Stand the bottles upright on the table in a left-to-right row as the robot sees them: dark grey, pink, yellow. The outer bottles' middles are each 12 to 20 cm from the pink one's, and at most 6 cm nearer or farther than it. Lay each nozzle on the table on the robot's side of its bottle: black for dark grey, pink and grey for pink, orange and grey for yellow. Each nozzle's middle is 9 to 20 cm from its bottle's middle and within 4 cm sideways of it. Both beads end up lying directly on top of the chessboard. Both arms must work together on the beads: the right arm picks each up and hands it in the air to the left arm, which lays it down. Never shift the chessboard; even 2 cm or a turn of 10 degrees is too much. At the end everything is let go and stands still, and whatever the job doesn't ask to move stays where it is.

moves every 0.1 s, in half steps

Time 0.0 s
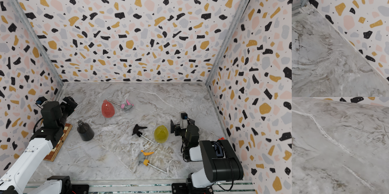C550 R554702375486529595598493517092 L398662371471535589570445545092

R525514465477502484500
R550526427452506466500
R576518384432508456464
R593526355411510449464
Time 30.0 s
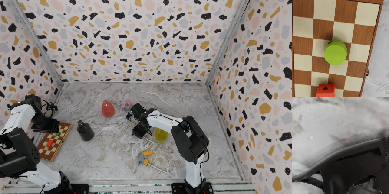C550 R495718357479597514559502580053 L378694352495599511599506492059

R513558480490502490500 L598438617518510502500
R516558477488502489500 L604448610519506498500
R510548484490502490466 L614450600519506496500
R507540489492502492466 L622446596520504494500
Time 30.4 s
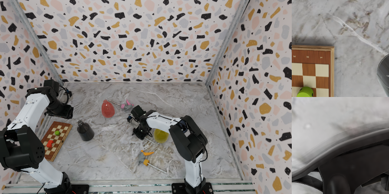C550 R497722355481598511560503580037 L393685367495597522598509484059

R504534491494502492481 L630442587523504491500
R504532491494502492489 L634442584523504489500
R493476494499496498470 L644444570524502485500
R484418498502492500470 L652444564524502483500
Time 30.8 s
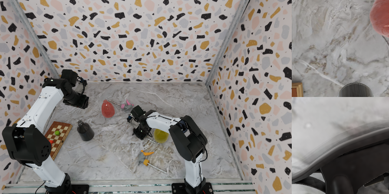C550 R497721355482598510559503580031 L418673380502593536597507477059

R445392465500464502470 L650456561525502481500
R407378431501440504490 L647464567527502480500
R383404385498416501490 L600504564520500484500
R378438355490404498472 L558534561512498491500
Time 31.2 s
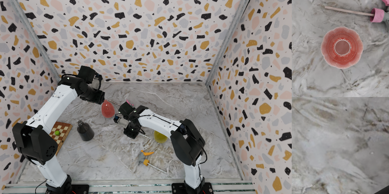C550 R481704346477597507534501594021 L439669386511588545596502472059

R379474355491404496480 L524540540505496497500
R377504367491408496480 L507538522498496501500
R369540382496412499480 L505524515
R359554391499414504490 L505516513
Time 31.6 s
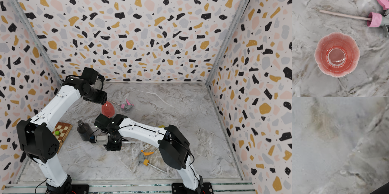C550 R462702327476597496492502600021 L441672388512589545596501472059

R384572418501428506508 L505514513
R411584442501442506500 L505514515
R464580471498468500500 L505514515
R494568492497488495500 L505514515
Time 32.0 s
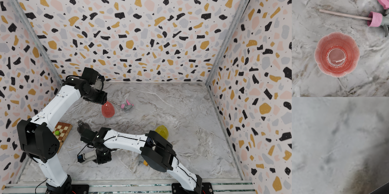C550 R448716315479597489460502592021 L441673388512589544596501473059

R500540500 L503512513
R502526499 L501502513
R500520500 L500496510
R500518498 L499494506
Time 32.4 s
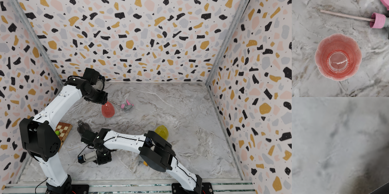C550 R447718315479597489460501592021 L441674389511589544596501474059

R502518499 L499496504
R502518499
R505518497
R505516497
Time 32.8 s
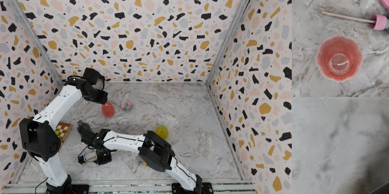C550 R448720315480597489460502591021 L440674390511589545597502474059

R502508499
hold
hold
R498496501
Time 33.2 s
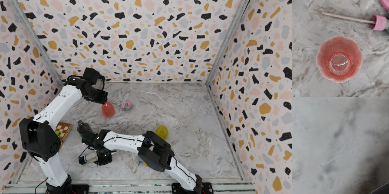C550 R448721315480597488459503591021 L440674390511589545597502474059

R500496502
R500496502
R498496501
R498496501
R498496501
R498496501
R498496501
R498496501
R498496501
R498496500
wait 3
R500502500500500500509
R500504500
R500508500500500500514
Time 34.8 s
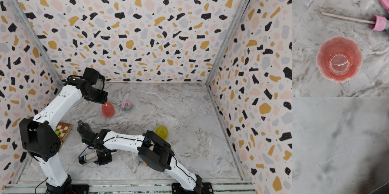C550 R448720315480597488459503591021 L440674390511589545597502474060

R500510500
R500510500500500500496
R502510500500500500490
R502510499
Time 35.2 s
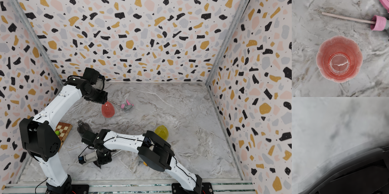C550 R447720315479597488459503591030 L440674390511589545597502474060

R504510499
R504512499
R507512497499500498509
R507510497499500498514
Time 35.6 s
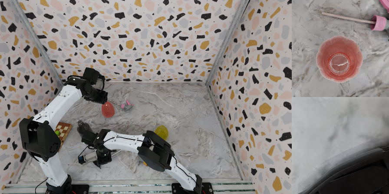C550 R447721315478597488459502591032 L440674390511589545597502474060

R507510497
R505506497501500496496
R500500500500500500491
hold
